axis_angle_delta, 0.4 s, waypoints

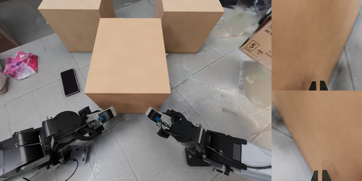R 162 -73 89, 61 56 -56, 78 -53 33, 7. L 160 119 114, 57 -55 -61, -82 -45 -36, 7. Camera 58 4 554, 41 0 -91, 1 -100 0

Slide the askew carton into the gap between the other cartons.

right position: 2.6 0.0 2.5; rotation: 0.22 -0.72 -0.66 5.3; gripper: 0.8
left position: 2.7 1.7 0.5; rotation: 0.31 -0.59 0.74 7.8; gripper: 0.6
